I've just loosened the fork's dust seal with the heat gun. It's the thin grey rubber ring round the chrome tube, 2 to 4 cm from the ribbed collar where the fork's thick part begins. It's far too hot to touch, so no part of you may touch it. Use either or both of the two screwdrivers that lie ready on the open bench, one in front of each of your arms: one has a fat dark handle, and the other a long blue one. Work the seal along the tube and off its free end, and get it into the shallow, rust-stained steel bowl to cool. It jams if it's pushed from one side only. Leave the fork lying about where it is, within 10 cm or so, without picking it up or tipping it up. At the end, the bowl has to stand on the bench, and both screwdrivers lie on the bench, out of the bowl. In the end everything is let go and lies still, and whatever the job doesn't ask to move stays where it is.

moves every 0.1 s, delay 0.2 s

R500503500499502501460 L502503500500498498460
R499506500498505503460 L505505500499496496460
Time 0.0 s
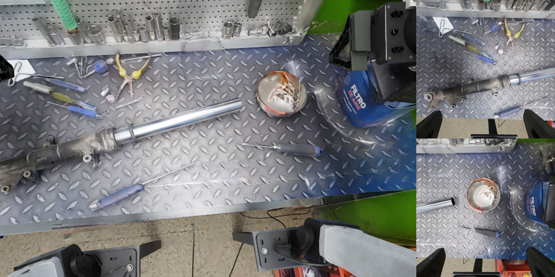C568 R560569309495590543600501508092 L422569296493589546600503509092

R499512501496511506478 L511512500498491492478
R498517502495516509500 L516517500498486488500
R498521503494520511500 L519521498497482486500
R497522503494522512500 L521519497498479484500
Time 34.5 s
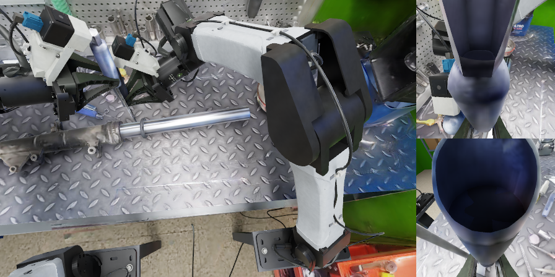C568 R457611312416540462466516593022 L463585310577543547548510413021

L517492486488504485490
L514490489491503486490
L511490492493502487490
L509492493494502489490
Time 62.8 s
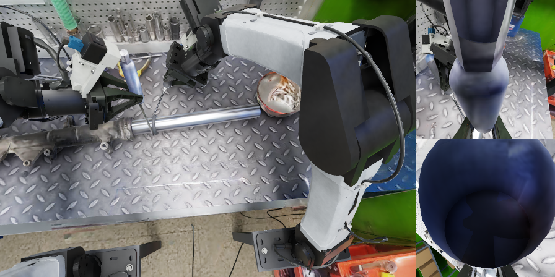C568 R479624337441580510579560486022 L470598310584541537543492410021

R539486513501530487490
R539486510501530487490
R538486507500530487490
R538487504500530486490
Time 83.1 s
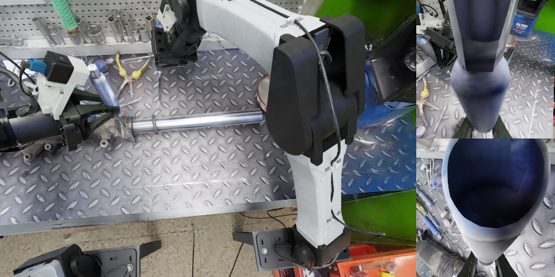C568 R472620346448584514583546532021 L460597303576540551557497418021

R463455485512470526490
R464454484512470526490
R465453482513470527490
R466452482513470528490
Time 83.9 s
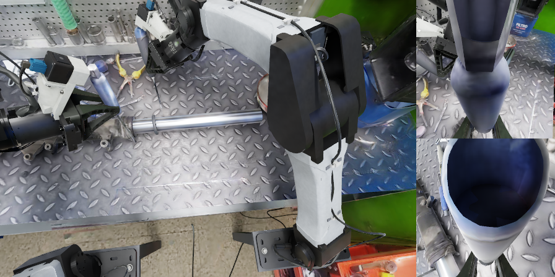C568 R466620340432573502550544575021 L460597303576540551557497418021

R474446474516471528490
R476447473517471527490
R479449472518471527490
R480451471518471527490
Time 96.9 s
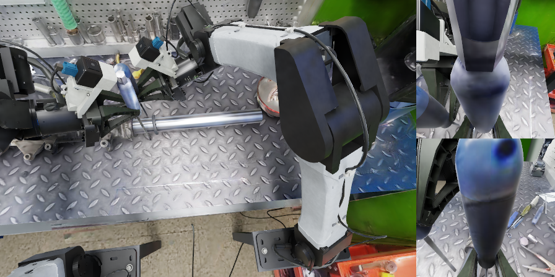C568 R464610313412529463462501592021 L470599304584539538540503408021

R505502493 L499496509
R504502493 L499496509
R503500495 L499496508
R502498496 L500497506
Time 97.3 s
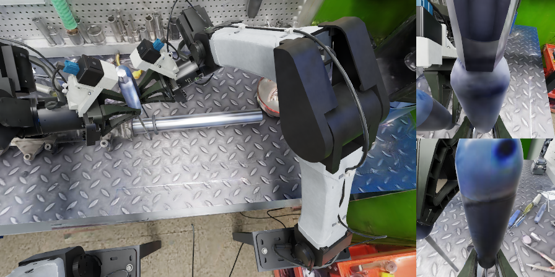C568 R464611312412529463462503592021 L470599304584539537539503408021

R501496498 L500498504
R501495498 L500500502
R500495499 L499500502
R500495499
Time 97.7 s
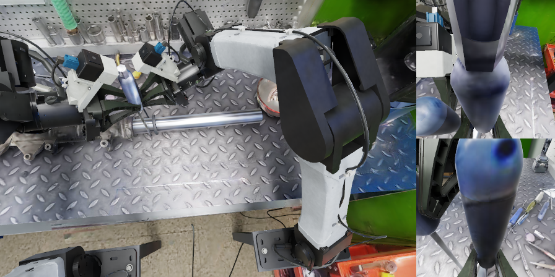C568 R465612311412529462462504592021 L470598306585538537539503408021

R500496499
R500497499
hold
hold
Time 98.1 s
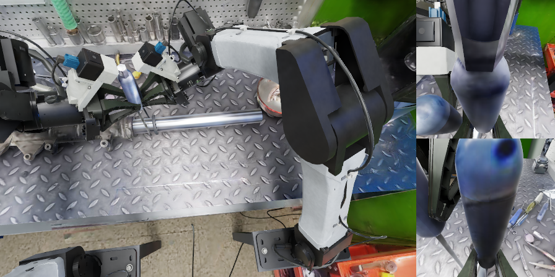C568 R465611311412529463462503592021 L470598306584539537539504408021

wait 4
R501499500 L501500500
R502499500 L502500501500501499490
R503499500500501500490 L502500501
R505498500 L503500502
R506499499499502500490 L504498501500502500490
R506499500 L504498501
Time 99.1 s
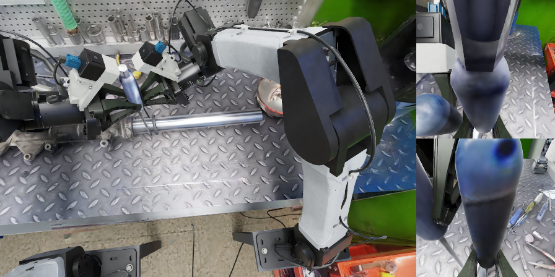C568 R466610311412529463462503593021 L471598306584539537539504408021

R506500500 L504498502501502500490
R505501500498501499490 L504498501501502500490
R507501501 L504498501501502500490
R508501501498502499490 L505498501501503500490
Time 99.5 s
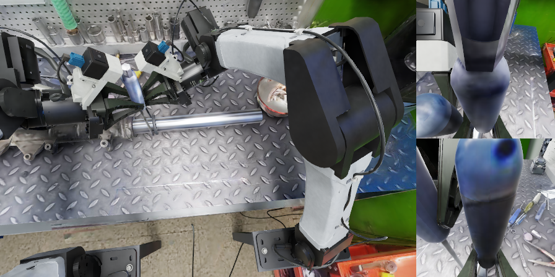C568 R466610311411529464463502593021 L472598306585539535537503407021

R509501502498503499490 L505498501
R509501502498503499490 L505498501
R506502500497502499490 L505497501501502500490
R505502500 L505498501501503499490
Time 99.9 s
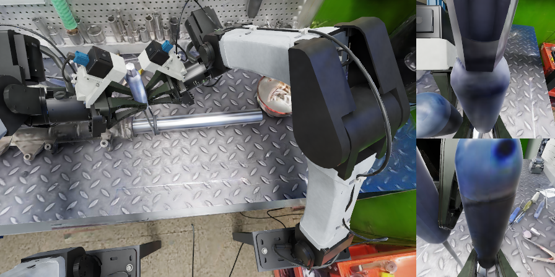C568 R468610312411529465465503593021 L473598307586539533535503406021

R506503500 L505498501
R506502501498502499490 L505498501
R506502501 L505497500501502500490
R506502500 L504497501
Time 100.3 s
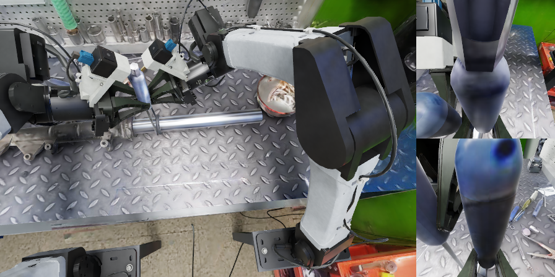C568 R469609312410529466466504594021 L475598307586539531533503406021

R504503500 L503497501501502500490
R504503500 L502498501
R503503500 L501498501
R503503499 L501498500
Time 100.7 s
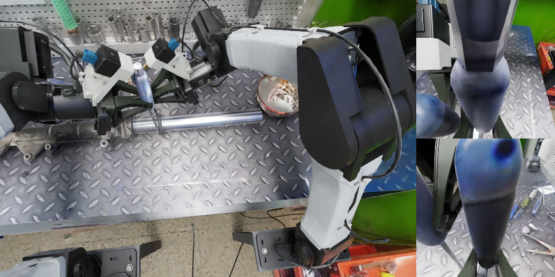C568 R471609312410529467467505594021 L476598307587539530532502405021

R502503499 L501498500
R502503499 L501498500
R502503499 L500498500
R501503499 L500498500
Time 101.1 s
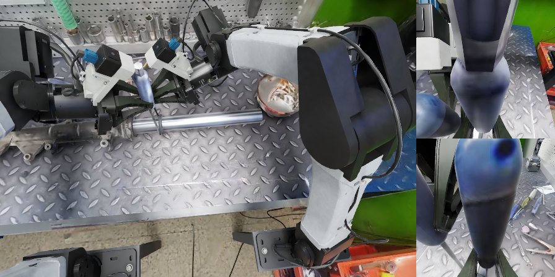C568 R471609312410529467467505594021 L476598307587539530531503405021

R501502499 L500498501
R500502499
R500502500
R500502500
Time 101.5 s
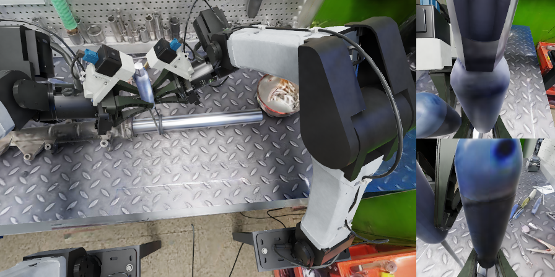C568 R471609312410529467467504594021 L476598307587539530531503405021

R500502500
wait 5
L501499500
R501502500
R502502500499501499490 L502499500501501500490
R504501501 L504499501
R506501501499502499490 L506499501500502500490
R507501501499503499490 L507499501500503500490
R508501501499503499490 L507500502
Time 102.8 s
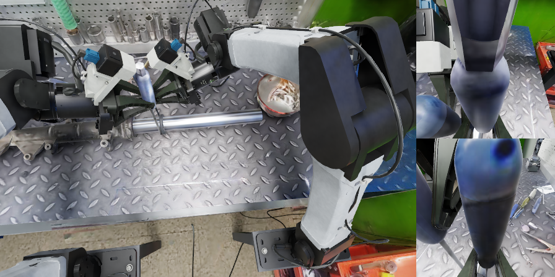C568 R472610312410529467467505594021 L477598307588539529530503405021

R508499501499503499490 L507500502500503500490
R509498501499503499490 L508501502500503500490
R510497501499503499490 L508501502500503500490
R510497502499503499490 L508501501500503500490
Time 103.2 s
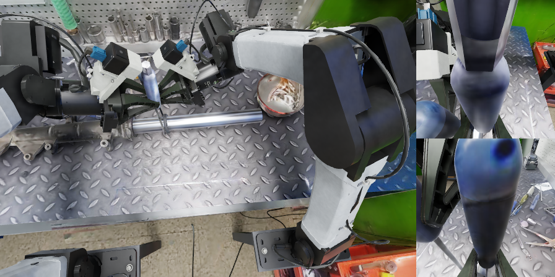C568 R474610313409529469470506595021 L480597307589539525526503404021

R509497501499503499490 L508501502500503500490
R509497501499503499490 L508501502
R510496501499503500490 L508502502500502501490
R510496501499504500490 L508502502499502501490
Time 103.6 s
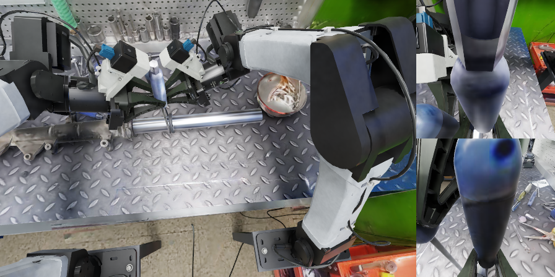C568 R477611314409529472472507596021 L483597307590538521522503402021

R510496501499504500490 L507502502499502501490
R510496501499503499490 L507503502499502501490
R509495501499503499490 L507503502499502501490
R509495501499503499490 L507503502499502501490
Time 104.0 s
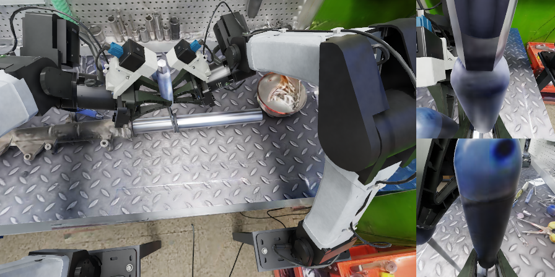C568 R480611314408529474475507597021 L486597307591538518518503402021

R508496501499503500490 L506503502
R506496501 L504503502499501501490
R505496500 L503504502
R503496500 L501504502
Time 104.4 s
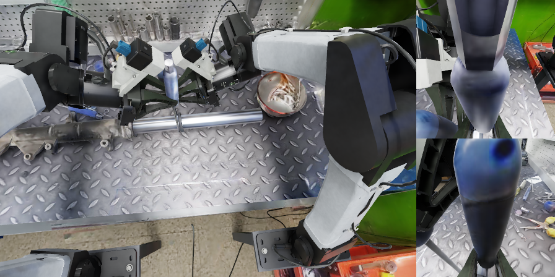C568 R483611315408530476478509597021 L489596308591537515515504401021

R503496500 L501504501
R503496500 L501504501
R503496500 L501504501
R502496499 L500504501
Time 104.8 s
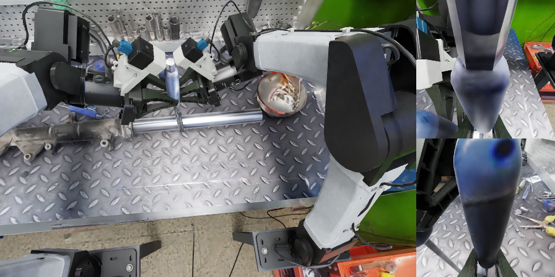C568 R483611315407530476478509597021 L489596308592537515515503401021

R500496499 L499504501
R499497499 L498504501
R499497499 L499503501
R499497499 L499503500
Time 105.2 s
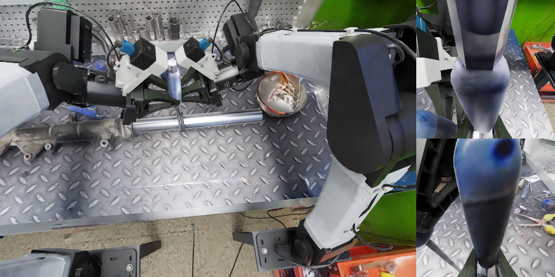C568 R484610315407530477479509597021 L490597308592537514514503401021

R499497499 L499503500
R499497500 L499503500
R499497500 L499503500
R499497500 L499503500
R499497500 L499503500
R499497500 L499502500
R499498500 L499502500
R499498500 L499502500
R499498500 L499502500
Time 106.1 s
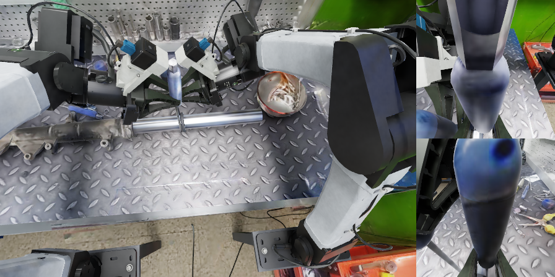C568 R484610315407530477479509597021 L490597308591538514514503401021

R500498500 L499502500
R500498500 L499502500
R500498500
R500498500501500500490 L500502500
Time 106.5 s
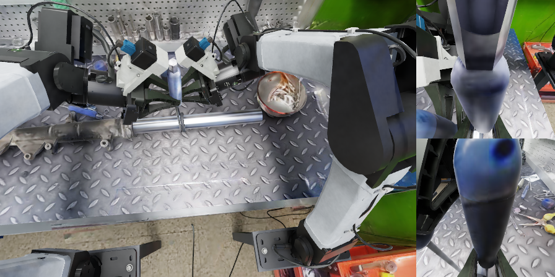C568 R484610315407530477479510597021 L490597308591538514514503401021

R502498501501501500490 L502502500500501501490
R503498501 L503501500
R505500501500502500490 L505500500501502500490
R506502502 L508497499501503499490
R508504502500502499490 L510496499501504498490
R509504502500503499490 L511494500501505498490
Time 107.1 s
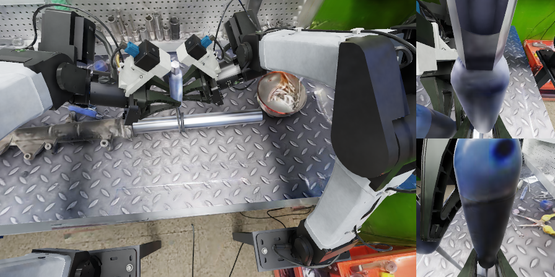C568 R484609315407529478480509598021 L490599308591540514514503401021

R510505502500503498490 L512492500501505498490
R511507503499504497490 L513490500502505497490
R512508503499504497490 L513489500502505497490
R513509503499504497490 L514489500502505496490
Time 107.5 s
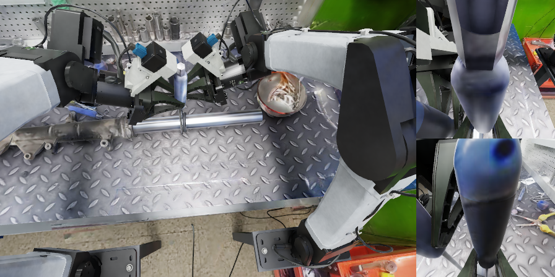C568 R486607315406527480482509598021 L492600308590542512512502401021

R515509504499505496490 L515488500502506496490
R513511504499504496490 L514488500502506496490
R513512503499504495490 L514487500502506495490
R515512504499505495490 L516487500502506495490
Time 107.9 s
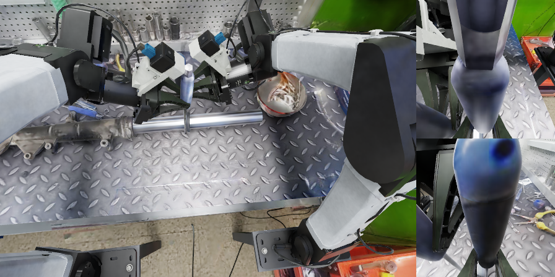C568 R489606316405526482484510598021 L495600308590543509510502400021

R517512504499506495490 L517487499502507495490
R514513504499505495490 L515486499502506495490
R513514504499505495490 L514486499502506495490
R513515504499505494490 L514486499502506495490
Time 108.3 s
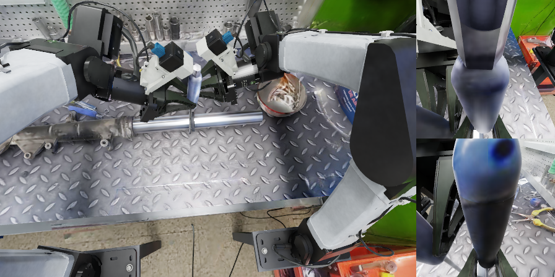C568 R492606316404526485488511599021 L499601308590543506505503400021

R513515504499505494490 L514486500502506495490
R513516504499505494490 L514486500502505495490
R514517504499505494490 L514486500502505494490
R514517504499505494490 L514486500502505494490
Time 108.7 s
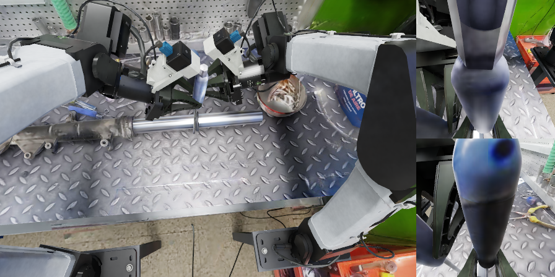C568 R495605317404525488491511599021 L501601309590543503502502400021

R514517504499505493490 L514486500502505495490
R513517504500505493490 L514486499501506495490
R510517503500504493490 L511486499501505495490
R510517503500504493490 L510486500502504495490
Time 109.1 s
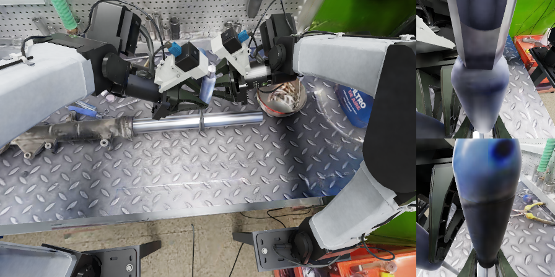C568 R498605318403524491494512599021 L504601308591542501499503400021

R510518504500504493490 L511486499502504495490
R510518504500504493490 L511486499502504495490
R509518504499503493490 L509486500502504495490
R507518503500503493490 L507487500501503495490
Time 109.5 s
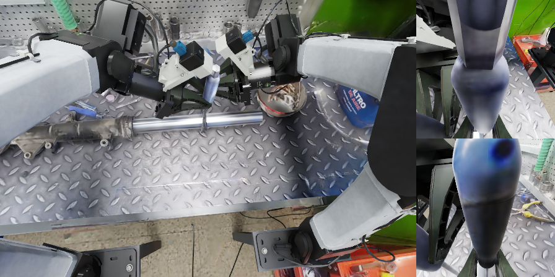C568 R500605318403524493496512599021 L506600308591542499497503400021

R506518503500502493490 L506487500501503495490
R506518503500502493490 L505487500501503495490
R506518503500502493490 L505487500501503495490
R506518504500502493490 L505488499501503495490
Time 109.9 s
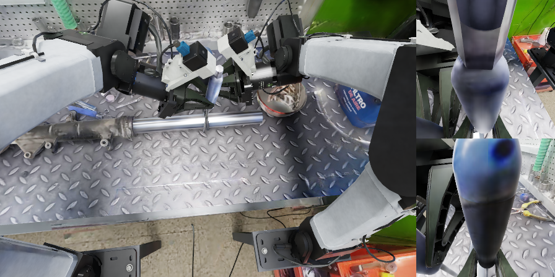C568 R500605318403524493496513599021 L507600308591542498496503400021

R505518504500502493490 L504490499502502496490
R504517504500502493490 L503491499502502497490
R504517504499502493490 L503492499501502497490
R504517504499502493490 L502492500502501497490
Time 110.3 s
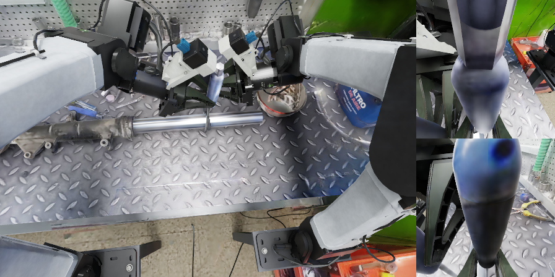C568 R501605318403524493496512599021 L508599309591541497495503400021

R503515504499502494490 L502492500502501497490
R501510503500501497490 L500497499
R498500500 L497503499
R496494498501499503490 L497505499499498503490
